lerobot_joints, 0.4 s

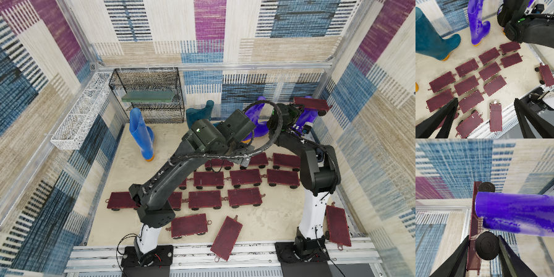R joints 7 119 86 33 66 91, 546 -393 265, 52 -86 0, 1 0 -100, 45. L joints -59 114 149 -91 -15 -25, 259 -34 352, 48 -33 -81, -50 -86 6, 92. Camera -114 57 879, 63 0 -78, -2 -100 -2
{"right_j1.pos": 6.8, "right_j2.pos": 118.6, "right_j3.pos": 85.9, "right_j4.pos": 33.1, "right_j5.pos": 65.8, "right_j6.pos": 90.9, "right_grip.pos": 48, "left_j1.pos": -59.3, "left_j2.pos": 113.9, "left_j3.pos": 149.0, "left_j4.pos": -91.5, "left_j5.pos": -14.7, "left_j6.pos": -25.3, "left_grip.pos": 99}

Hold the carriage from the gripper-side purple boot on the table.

{"right_j1.pos": 6.8, "right_j2.pos": 117.9, "right_j3.pos": 86.6, "right_j4.pos": 31.9, "right_j5.pos": 65.8, "right_j6.pos": 90.4, "right_grip.pos": 30, "left_j1.pos": -59.3, "left_j2.pos": 113.9, "left_j3.pos": 149.0, "left_j4.pos": -91.5, "left_j5.pos": -14.7, "left_j6.pos": -25.3, "left_grip.pos": 100}
